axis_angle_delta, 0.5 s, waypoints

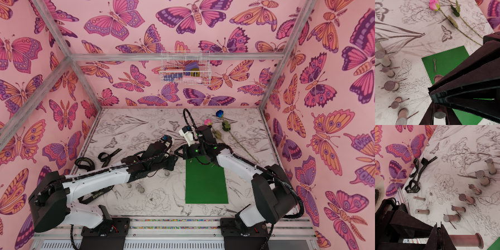R 285 -5 172, 19 84 -50, 54 -52 -66, 4. L 265 1 153, 53 -53 -66, -41 -84 35, 13. Camera -126 -62 882, 63 1 -78, 0 -100 -1

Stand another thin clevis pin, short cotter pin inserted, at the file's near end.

right position: -0.3 -0.2 -0.1; rotation: -0.99 -0.13 -0.05 1.0; gripper: 0.0
left position: 0.1 0.1 0.1; rotation: -0.30 -0.58 0.76 0.5; gripper: 0.0
